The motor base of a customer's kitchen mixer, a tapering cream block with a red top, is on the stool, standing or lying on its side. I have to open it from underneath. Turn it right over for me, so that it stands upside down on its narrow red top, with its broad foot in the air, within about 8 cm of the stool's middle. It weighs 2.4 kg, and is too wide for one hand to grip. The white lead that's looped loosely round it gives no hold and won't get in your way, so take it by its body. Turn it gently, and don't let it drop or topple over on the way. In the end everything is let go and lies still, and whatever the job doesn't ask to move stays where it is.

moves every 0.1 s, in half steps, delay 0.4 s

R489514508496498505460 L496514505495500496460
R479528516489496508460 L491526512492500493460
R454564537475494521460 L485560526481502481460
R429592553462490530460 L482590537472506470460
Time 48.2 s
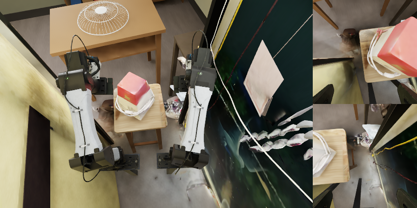C562 R536654354499588547600498506092 L441654350499588548600501501092

R412610560455490538460 L488608545467510461460
R406612558454492541477 L499610548470514457478
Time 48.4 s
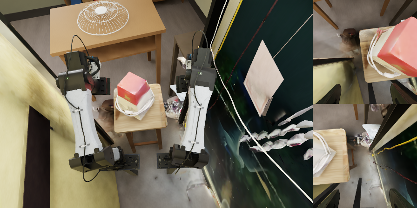C562 R535654354498588547600499506063 L441654350499588548600500501062

R404606554457496542500 L511604549475514454500
R401600556460498540500 L517602548478514455500
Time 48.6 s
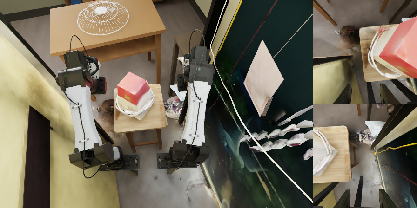C562 R533659357494591540600503509032 L438659352502590543600496503032

R400598559462500539500 L524604548480514454500
R400592564466500539500 L529604548481514453500
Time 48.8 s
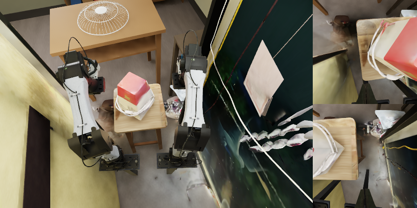C562 R526669363485595526599512512002 L436669355511594532599487503001

R399586566472502540500 L535606547481512453500
R398584565474502539500 L537604551484510454500
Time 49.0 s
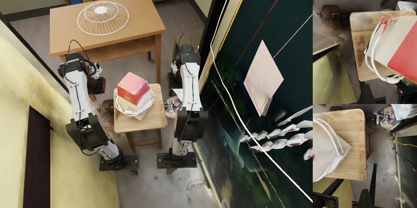C562 R520680367476596512597523511000 L436678359522595522597477503000

R396586564475504541500 L539602554488508457500
R395588562475504541500 L539598559492506456500
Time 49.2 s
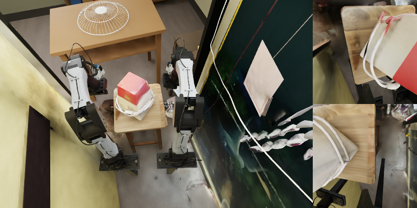C562 R513690371468595499594532509000 L438687362533593514594467502000

R409570550479506537500 L534574559500504462500
R422552540483506532500 L531552553505502468500
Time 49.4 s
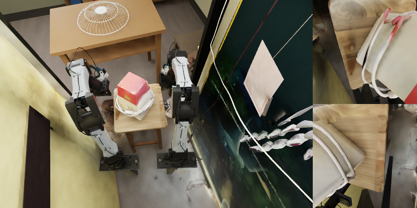C562 R506699376460591491591540506000 L440696365543590505590456504000

R447516529494506522500 L521520543511502478500
R466494521500506516500 L515500535513500486500
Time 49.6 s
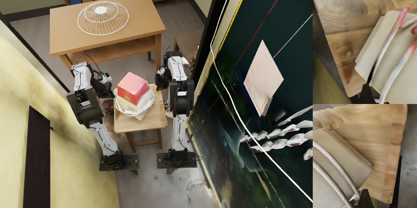C562 R499708381453587483588548502000 L442707367553585498585447507000

R476486515501504511500 L509490529514502492500
R483488514503504510500 L507492526511502494500
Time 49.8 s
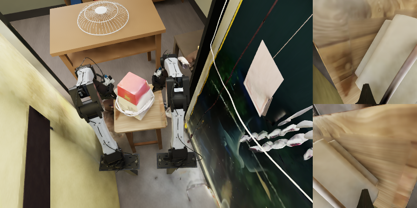C562 R493717384446581477584555498000 L444715370560579494580440509000

R484490513502502508500 L506494524511502494500
R486494508501502506500 L506496524511502494500
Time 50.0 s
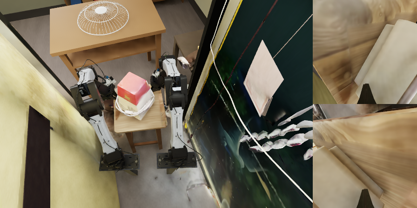C562 R490719385443578476581558495000 L445717371564577494577437509000

R488494507 L506498515507500496500
R490498503 L505500509
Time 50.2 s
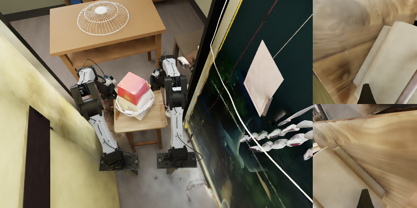C562 R490718386442578477581559495000 L445717372565576494576436509000

R495500503 L502500504
hold
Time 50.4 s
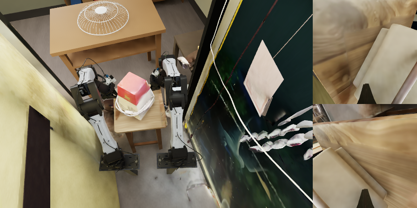C562 R489718386440577477580560495000 L446716373565576496576435507000

hold
hold
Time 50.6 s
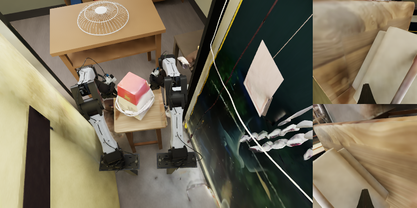C562 R488717387440576478579561495000 L446716374566575497575434506000

hold
hold
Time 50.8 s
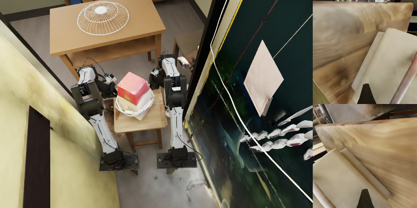C562 R488717387439576478579562495000 L446716375566575498575434505000

R493502483499502507500 L514502488498504501500
R484504466496502514500 L529502477498506501500
R473502442486500517500 L537504468496508497500
R465482440486498517500 L542496464494508497500
R459466445489496517500 L530484468495504496500
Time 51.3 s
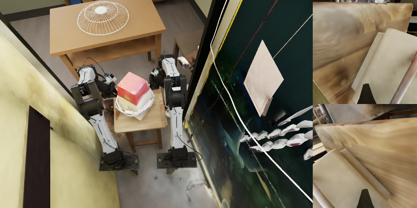C562 R488717387439576478578562495000 L446716375566575498575434505000

R451464436485494519500 L527480467494504494500
R453466414482492526500 L522482445489504492500
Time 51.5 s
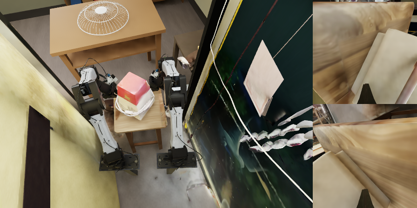C562 R487722385436573476577564493000 L448718374566575496575434504000

R454466395480490529500 L517482422482504492500
R454466375478488535500 L514482401475504491500
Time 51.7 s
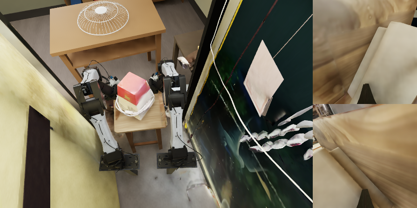C562 R486723383435572475575565491000 L451719372567574494574433504000

R500500500500500500500 L500500500500500500500
R500500500500500500500 L500500500500500500500
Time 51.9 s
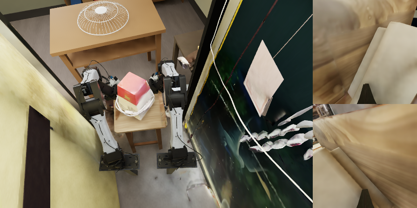C562 R486723382434572476575566492000 L450719372567574494575433504000

R493504517 L500500509
R500506496 L500498496
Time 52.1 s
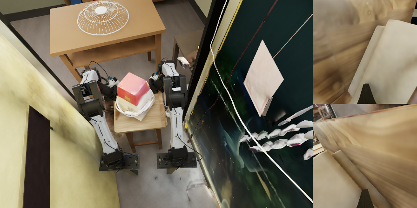C562 R485723383433570477573568492000 L450718370568573495574432504000

R503506496 L499498494
R502500495 L499498494
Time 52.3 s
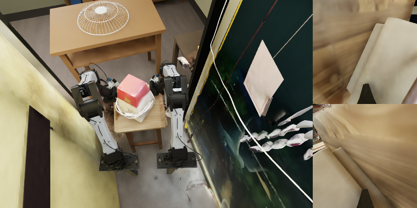C562 R485723381431568477572569492000 L450718368568573494573432505000

R502498495 L499498494
R502498495 L499498494
